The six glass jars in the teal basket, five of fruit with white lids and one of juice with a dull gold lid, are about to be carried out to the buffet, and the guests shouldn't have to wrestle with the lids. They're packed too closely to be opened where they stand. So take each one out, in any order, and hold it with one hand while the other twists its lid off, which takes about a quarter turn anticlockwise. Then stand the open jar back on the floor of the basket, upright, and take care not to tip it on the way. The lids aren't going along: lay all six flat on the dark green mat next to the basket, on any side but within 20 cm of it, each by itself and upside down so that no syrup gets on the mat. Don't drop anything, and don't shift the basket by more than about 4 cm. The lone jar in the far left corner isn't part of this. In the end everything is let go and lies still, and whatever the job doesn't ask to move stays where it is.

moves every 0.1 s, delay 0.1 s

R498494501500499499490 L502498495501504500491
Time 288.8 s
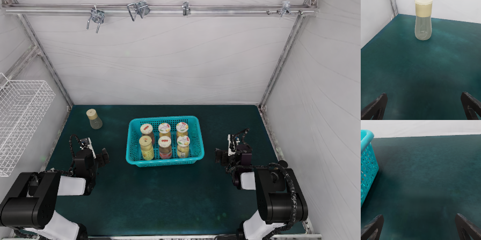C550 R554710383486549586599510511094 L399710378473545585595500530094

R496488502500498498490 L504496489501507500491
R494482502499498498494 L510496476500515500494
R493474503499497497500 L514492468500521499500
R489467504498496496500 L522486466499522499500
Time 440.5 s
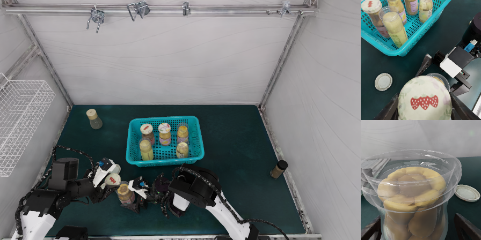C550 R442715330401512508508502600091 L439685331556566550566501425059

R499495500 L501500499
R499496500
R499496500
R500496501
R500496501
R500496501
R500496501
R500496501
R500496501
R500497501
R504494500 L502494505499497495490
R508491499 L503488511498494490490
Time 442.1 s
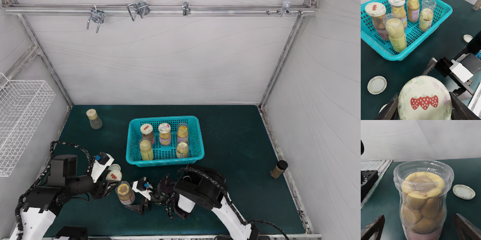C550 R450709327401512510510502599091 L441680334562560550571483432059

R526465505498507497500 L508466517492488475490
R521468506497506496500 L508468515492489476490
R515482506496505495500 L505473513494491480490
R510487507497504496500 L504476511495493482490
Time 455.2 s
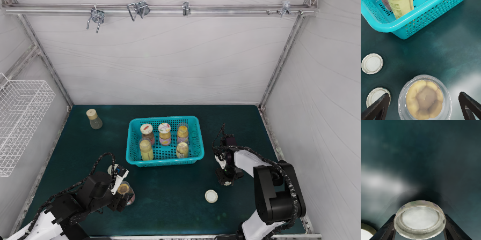C550 R553724349501600507594496534058 L445701330534575557585502447088

R500506479490499500490 L503494503501499497500
R499504483492499501490 L503494502
R499502488495500501490 L502495502
R498502492497500501490 L502495501
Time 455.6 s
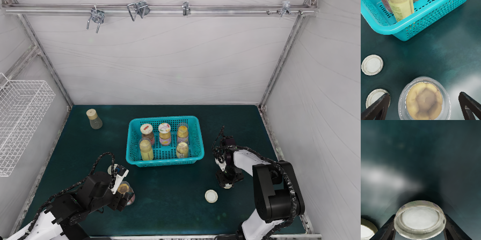C550 R553725346502600501594498535058 L445700330534575557585502447088

R498501495 L502495501
R498501496 L502495501
R499501496 L502496501
R499501496 L502496501
R499501497 L502496501
R499501497 L502496501
R499501497 L502495501
R499501497 L502496501
R499501497 L502496501
R499501497 L501497501
R499501497 L501497501
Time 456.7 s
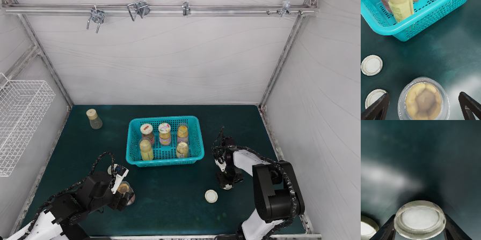C550 R553725345501600500594499535058 L445700330534575557585501448088

R499501497 L501497501
R500501498 L501497501
R500501498 L501497501
R500501498 L501497501
R500501498 L501497501
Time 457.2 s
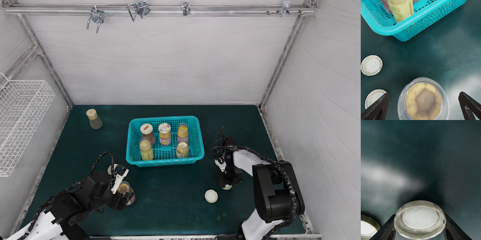C550 R553725345501600500594499535058 L445700330535574557585501448088

R500501498 L501498501
R501501498
R501501498
R501501498
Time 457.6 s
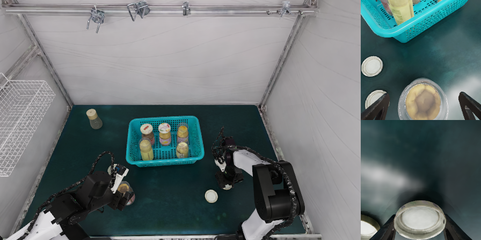C550 R553725345501600500594499535058 L445699331535574558585500448088

R500501498
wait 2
R500501499500500500514 L500500500500500500460
R500501499500500500514 L500500500500500500460
R500501499500500500511 L500500500500500500468
L500500500500500500486
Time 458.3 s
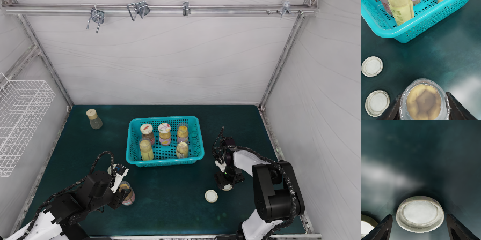C550 R553725344501600499594500535071 L445699331535574558585500448053

L500500500500500500486
L500500500500500500486
R500490496500500501500 L503484504504500497490
R501479491499500501500 L507467509508499494490
R499467489498500502500 L507464509507498494490
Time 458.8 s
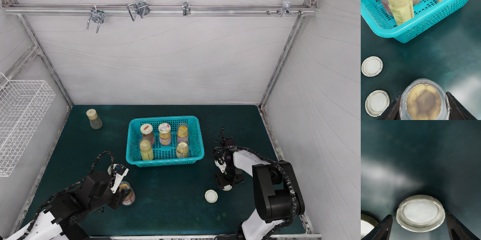C550 R553725343500600498594500535071 L445699330535574557585500448053

R498458491 L506462509506497494490
R484458496502494507500 L504454508505495495490
R472462498505489512500 L502450506503495497490
R465471496507486515500 L503444508504493498490
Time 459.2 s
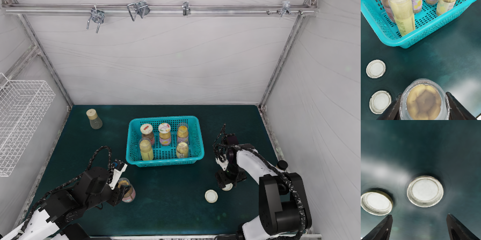C550 R548713341494600500592506540071 L447687331536573558587497450053

R464477497508486516500 L503443511504492498490
R466481499509487515500 L502447513504492499490
R467484498509488514500 L503451516504491499490
R468486498509488514500 L505452519504490499490
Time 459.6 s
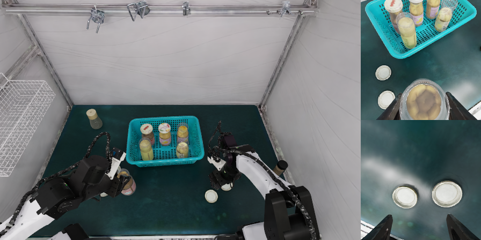C550 R539708339482598505585514550071 L449674334533573560589497454053

R468486500509488515500 L508452520504490499490
R467484502510488515500 L511453525505490498490
R466482503511488515500 L513455529505490498490
R466481503511488515500 L514458530505490498490
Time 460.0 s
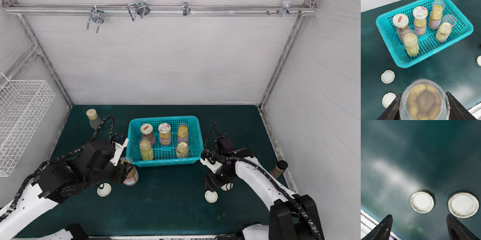C550 R531705337469595508577520560071 L454662340529573562592497461053

R467482503511488515500 L516465534506490498490
R468483503511488515500 L518470536507490497490
R468484503511488515500 L519473539507490497490
R474485505510491512500 L515475532508492497490
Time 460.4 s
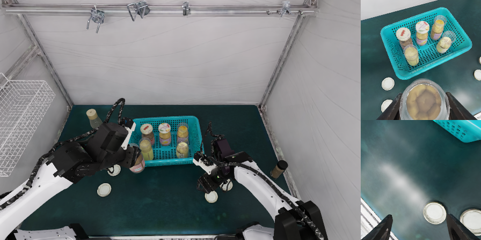C550 R523702336457590510567524570071 L460656350524574563594497467053

R472485506511491513500 L517475534508492496490
R470485505511490514500 L518475537509492496490
R467485504512489515500 L522474544509491496490
R473485506511491513500 L516477535509493496490
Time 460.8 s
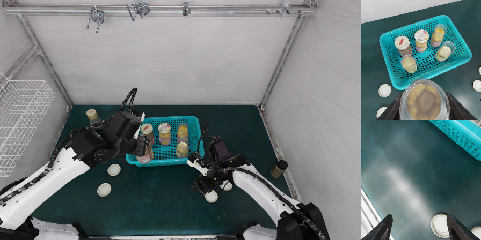C550 R516701335448585511559526576071 L467655359522574564596497471053

R470486506512490514500 L516479535508492497490
R466487506512489516500 L516479537507491498490
R466488504512489515500 L516477537507491499490
R463489505512488517500 L516482539506491499490
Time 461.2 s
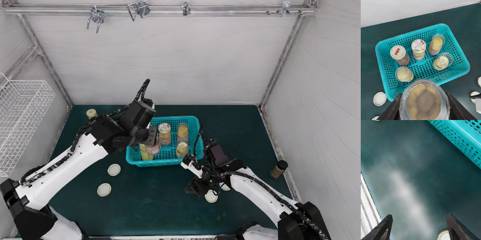C550 R508701334439579510549527583071 L476653369520573565597496475053

R460490505512487518500 L513486537505490500490
R464492506511489517500 L509485531505491500490
R462491505512489518500 L511490531507491498490
R460489506514488520500 L513496530509491496490
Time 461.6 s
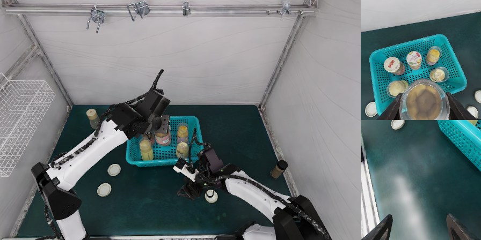C550 R500703332430571507537527589071 L483654378517573566598496479053

R463487506513489519500 L511496527510491496490
R460488505513488520500 L507502521512491494490
R456488505515487523500 L501506515514491492490
R453491502515485524500 L497514511513491493490
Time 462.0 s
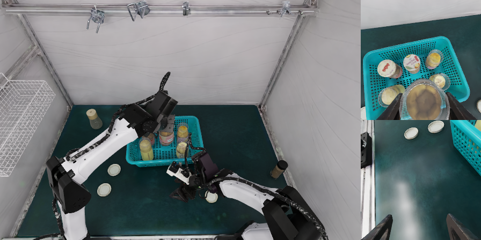C550 R490705331421561503522524595071 L485664383513573567599496485053

R454491502515486524500 L497513508512492494490
R461484505514489523500 L500494510514493492490
R462480507515489523500 L503489512515493492490
R463479507515489523500 L503493512513493493490
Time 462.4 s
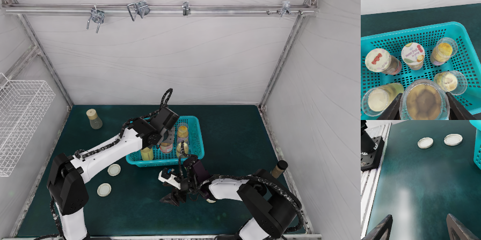C550 R480710330413549496507520598071 L484679382510575565599497489053

R461482505515488522500 L502502511511493496490
R459483505515488522500 L500512510509494498490
R456480507516487523500 L500521510508494499490
R463475509515490521500 L501515510508495500490
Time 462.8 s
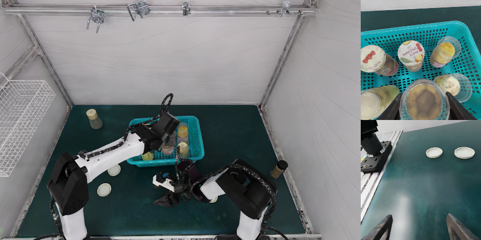C550 R471714328409539489494514599071 L485686383509574567600495491053

R471477509512493517500 L501514510507496500490
R479482507509496513500 L502509509508496499490
R483485509508498510500 L501506509509496499490
R486485512507501508500 L500506508508496499490
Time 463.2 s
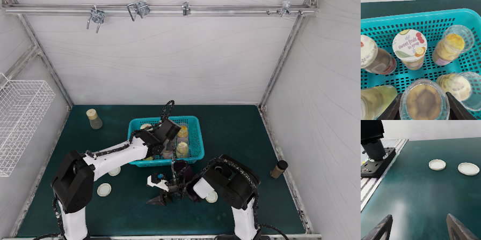C550 R465714329406533486488508599071 L485694383508574567600496492053

R488482512507501507500 L499510506506497501490
R489482511507501507500 L497513504504497502490
R490484510506501506500 L495516500502498504490
R491485509506501506500 L493520497500498505490
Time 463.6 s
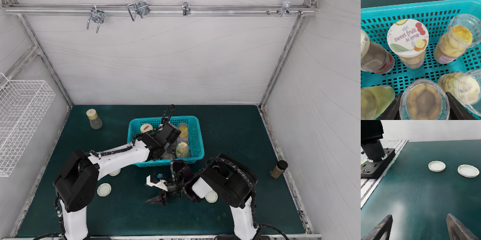C550 R465713330406532486488507599071 L485698383508574567600497493053

R491485510506501506500 L493519497499498505520
R491485510506501506500 L492519496499499505520
R492485510506502506500 L492516496498499505516
R491485510506501506500 L491514494497499506500
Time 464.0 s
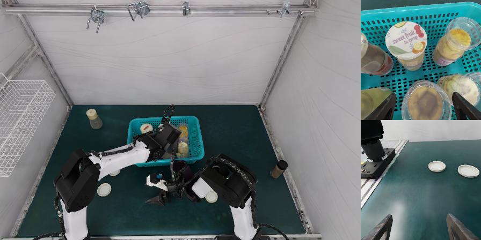C550 R465713330406532486488507599071 L485698384508573568600496493072

R492485510506501506500 L490498493498499505500
R492485510505502506500 L489483492499499504500
R492485509505501506500 L489475491500499504500
R492486509505501506500 L486462487500499503500
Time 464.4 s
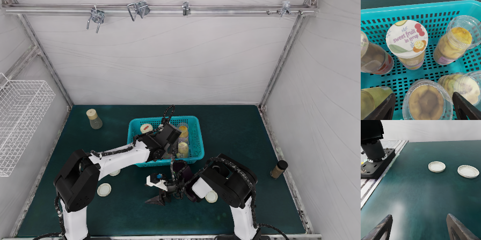C550 R465713330406531486488507599071 L485695383508573568600496493072

R492486509505501506500 L483455483500499504500
R492486509505501506500 L481459481499499505500
R492486509505501505500 L478461481497500506505
R492486509505501505500 L474465481495502507505
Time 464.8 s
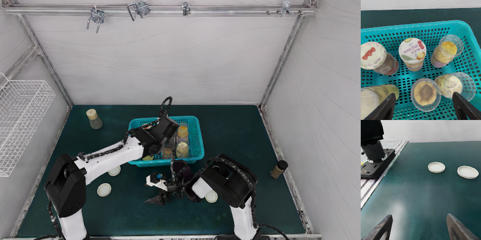C550 R465713330406531486488506599071 L483681381509572569600494492076

R492487509505501505500 L476476484495502507500
R492487509505501505500 L475493499493503508500
R492487509505501505500 L473509515491503509500
R492487509505501505500 L474517521491503510500
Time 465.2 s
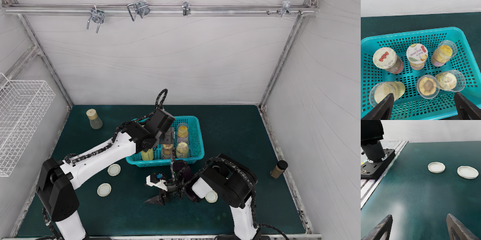C550 R465713330406531486488506599071 L479673382510573568599495491077

R492487509505501505500 L476522526490503510500
R493488508505501505500 L477525525490504510500
R495492506503501504500 L477521528491504508500
R498496503 L473518530491503508500
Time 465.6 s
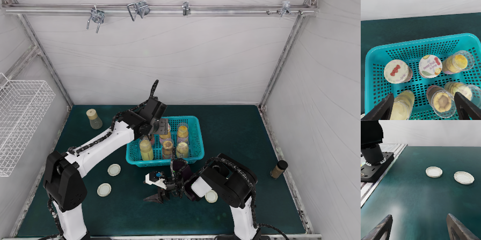C550 R463710332405528488488502599071 L472676394507576565600498492077

R499498502 L474516528491503507500
R499499502 L478517522491504507500
L481516514496503505500
L483513509500502503500
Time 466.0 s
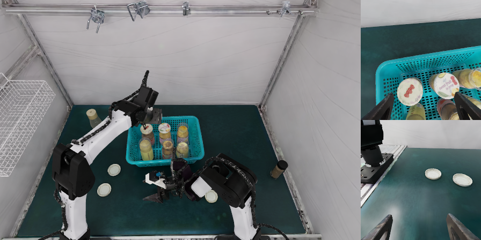C550 R463710332405527488488502599071 L465676405506577563600499492077

L488511504
L490510497502501501500
L491505492504501500500
L492504489504501500500
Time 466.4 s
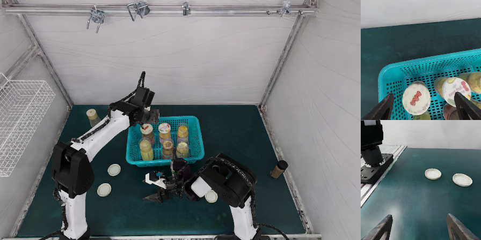C550 R463710332404527488488502599071 L463681405506577563600499491077

L494499493503501500500
L495497498503500501500
L494501499
L493507497499500504500
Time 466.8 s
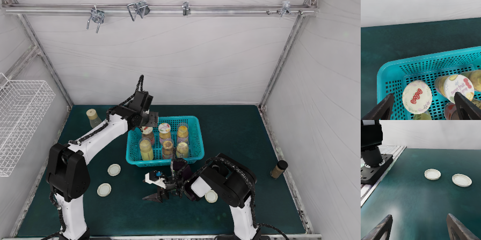C550 R462710332404527488488502599071 L463681405507575566600498491077

L491510496498499505500
L491510496497499505500
L491510496497499504500
L491510496498499504500
L491510496498499504500
L491510496497499504500
L491510495497499505500
L491510495497499505500
L492510495497499505500
L492510495497499505500
L491510495497499505500
L492510495497499504500
L492510495497499504500
L492510495497499505500
L492510495497499505500
L492510495497499504500
L491510495497499505500
L491510495497499505500
L492510495497499504500
L491510495497499505500
L491510495497499505500
L492510495497499504500
L491510495497499505500
L491510495497499505500
L491510495497499505500
L492510495497499504500
L492510495497499504500
L492510495497500504500
L492510495497500504500
L488521492495499506500
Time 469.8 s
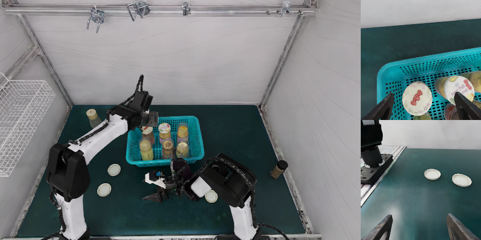C550 R462710332404527488488502599071 L462681405507575566600499491077

L485532489493499508500
L485530490493499508500
L489529494497499505500
L492527498500500503500
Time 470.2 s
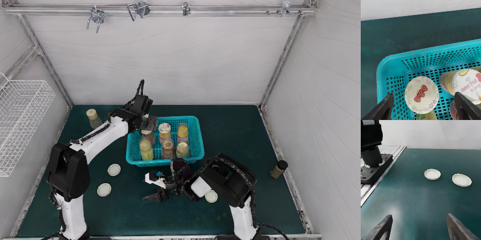C550 R462710332404527488488502599071 L460689403504578562600502491077

L494528498
L494521499
L496514502
L496516501
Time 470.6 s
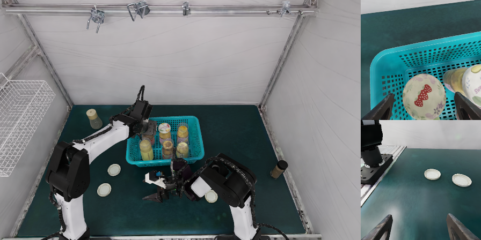C550 R462710332404527488488502599071 L460694403504578563600502491077

L495515499
L495514498
L495514498
L497510499500499501500
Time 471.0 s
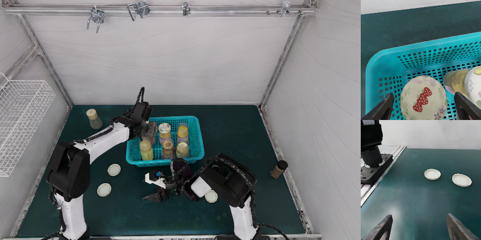C550 R462710332404527488488502599071 L460696403504577563600502491077

L499506500500499500500
L499505500
L498506499
L498507498
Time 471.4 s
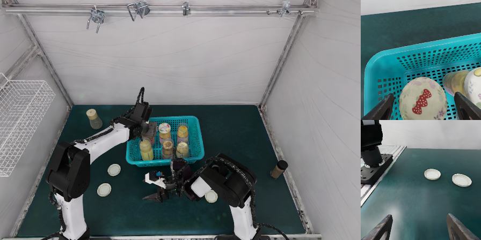C550 R462710332404527488488502599071 L460696403505576564600501491077

L498507498
L498507498
L498507498
L498507498
L498507498
L498507498
L498507498
L498505498
L498504499
L499503500
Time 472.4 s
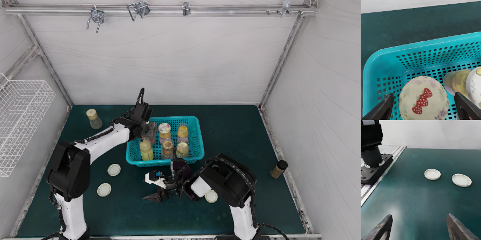C550 R462710332404527488488502599071 L460697403504577564600502492077

L499503500
L499502500
L499503500
L499503500
L499502500
L499502500
L499503500
L499503500
L499503500
L499503500
L499503500
L499503500
L499502500
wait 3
R500500500500500500512 L499500500500500500461
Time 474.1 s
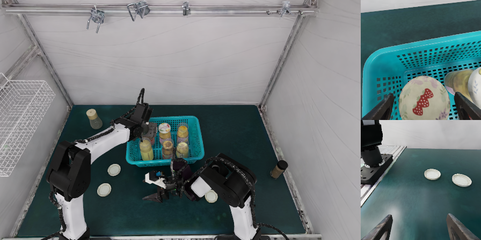C550 R462710332404527488488502599073 L459697403504577564600502492068

R500500500500500500512 L500500500500500500461
R500500500500500500508 L500500500500500500479
L499500500500500500481
L500500500500500500481
